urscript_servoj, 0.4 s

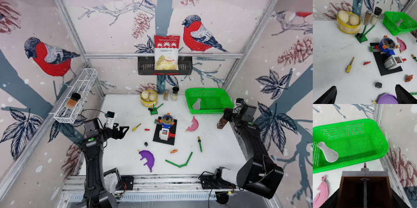R joints -22 72 56 -20 -6 -5, 366 -433 220, 79 -20 -58, -24 -97 1, 66. L joints 22 52 48 -43 48 19, 264 274 228, 68 -53 -50, -44 -85 30, 84. Camera -127 74 901, 65 -1 -76, -1 -100 1
servoj([-0.3859, 1.2545, 0.9827, -0.3435, -0.1123, -0.0830]) # right
rq_move(72) # right
servoj([0.3772, 0.9088, 0.8320, -0.7526, 0.8431, 0.3364]) # left
rq_move(23) # left

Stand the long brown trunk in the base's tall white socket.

servoj([-0.1468, 1.0792, 0.9842, -0.4606, 0.0676, 0.0423]) # right
rq_move(186) # right
servoj([0.3276, 1.0086, 0.9402, -0.8642, 0.7704, 0.1223]) # left
rq_move(42) # left
